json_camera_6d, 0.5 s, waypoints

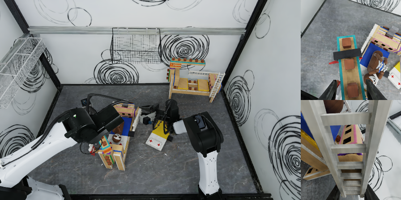R -49 57 951, -92 -20 33, 7 -93 -36, 32. L -222 106 702, -26 2 97, 92 -30 25, 46. Camera 897, 1 -64 -77
{"right": {"position": [-0.049, 0.057, 0.951], "rotation": [-0.381, 0.312, -0.870, 0.070, -0.929, -0.364], "gripper": 0.032}, "left": {"position": [-0.222, 0.106, 0.702], "rotation": [-0.290, -0.955, -0.059, 0.922, -0.296, 0.249], "gripper": 0.046}}

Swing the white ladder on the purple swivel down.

{"right": {"position": [-0.048, 0.042, 0.943], "rotation": [-0.385, 0.666, -0.639, 0.029, -0.684, -0.729], "gripper": 0.000}, "left": {"position": [-0.222, 0.106, 0.702], "rotation": [-0.291, -0.955, -0.059, 0.922, -0.296, 0.249], "gripper": 0.046}}
